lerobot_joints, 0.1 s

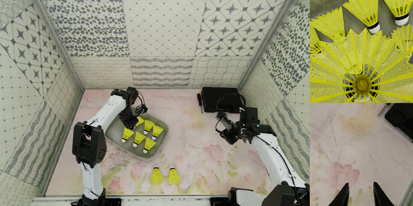R joints -7 70 56 -48 -12 -40, 297 -305 147, 47 15 -87, 56 -82 16, 37. L joints -19 113 101 -77 1 33, 358 180 116, -1 -3 -100, -79 -61 3, 24. Camera -104 49 878, 64 0 -77, -1 -100 0
{"right_j1.pos": -7.0, "right_j2.pos": 69.6, "right_j3.pos": 56.1, "right_j4.pos": -48.4, "right_j5.pos": -12.5, "right_j6.pos": -40.4, "right_grip.pos": 40, "left_j1.pos": -19.1, "left_j2.pos": 112.8, "left_j3.pos": 101.3, "left_j4.pos": -77.5, "left_j5.pos": 1.4, "left_j6.pos": 33.2, "left_grip.pos": 26}

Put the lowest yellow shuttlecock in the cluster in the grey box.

{"right_j1.pos": -7.0, "right_j2.pos": 69.6, "right_j3.pos": 56.1, "right_j4.pos": -48.4, "right_j5.pos": -12.5, "right_j6.pos": -40.4, "right_grip.pos": 40, "left_j1.pos": -13.6, "left_j2.pos": 116.9, "left_j3.pos": 104.6, "left_j4.pos": -82.3, "left_j5.pos": -1.8, "left_j6.pos": 31.1, "left_grip.pos": 19}
